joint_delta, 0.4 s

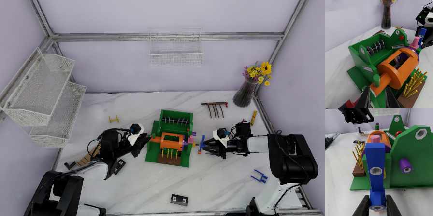R joints -3 102 41 -3 -74 -61, 306 -157 84, 17 95 -25, 98 -18 -5, 22. L joints -13 79 25 35 38 15, 322 118 148, 57 -78 -26, -81 -59 -3, 23. Camera -116 60 878, 64 -2 -77, -2 -100 0

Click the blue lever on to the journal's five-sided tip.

R504502502504501500478 L500500500500500500501
